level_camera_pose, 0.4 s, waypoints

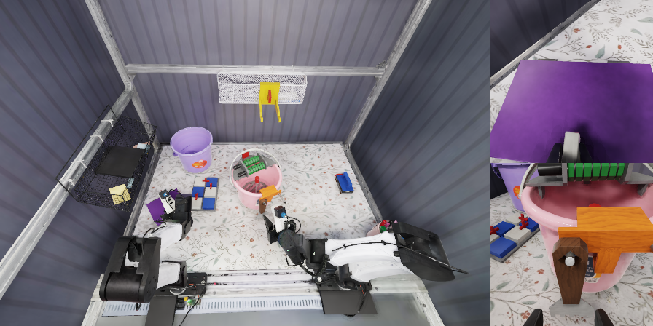R 100 722 342, -41 28 87, 90 0 43, 39. L -327 810 410, -61 56 56, 72 10 69, 13. Camera 878, 1 76 64, 100 -1 0
R525681335459528587590500543039 L418703353439556556572510569013

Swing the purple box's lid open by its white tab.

R525681335459528587590500543038 L414690358434546560570508571012
